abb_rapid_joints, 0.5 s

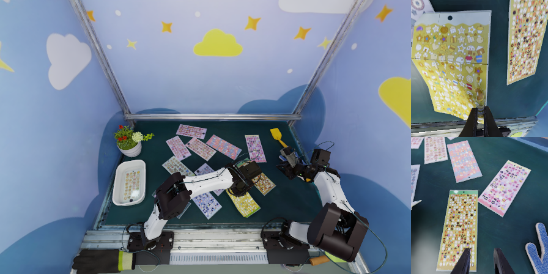R joints -26 73 49 -38 -41 -50, 304 -322 151, 61 44 -66, 58 -82 -1, 28. L joints -65 118 96 -47 2 -92, 203 -134 94, 14 -34 -93, 42 -83 37, 8. Camera -123 65 893, 64 -1 -77, 0 -100 1
T_ROB_R: MoveAbsJ [-25.9,73.2,48.5,-38.0,-41.2,-50.3], vmax, fine, tool0;
T_ROB_R: g_MoveTo 28.1;
T_ROB_L: MoveAbsJ [-64.7,117.7,95.7,-47.1,1.6,-91.6], vmax, fine, tool0;
T_ROB_L: g_MoveTo 8.5;

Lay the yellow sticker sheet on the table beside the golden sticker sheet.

T_ROB_R: g_MoveTo 27.7;
T_ROB_L: MoveAbsJ [-65.0,121.2,97.5,-43.9,0.5,-92.6], vmax, fine, tool0;
T_ROB_L: g_MoveTo 1.7;
